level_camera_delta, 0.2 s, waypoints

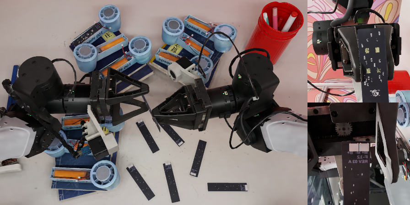R 15 512 226, -97 2 -22, 4 100 -8, 19. L -18 502 256, 100 0 2, 0 100 -1, 74. Camera 711, 1 90 44, 100 -1 0

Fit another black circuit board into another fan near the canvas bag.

R499488500506500503481 L500503499500500500499
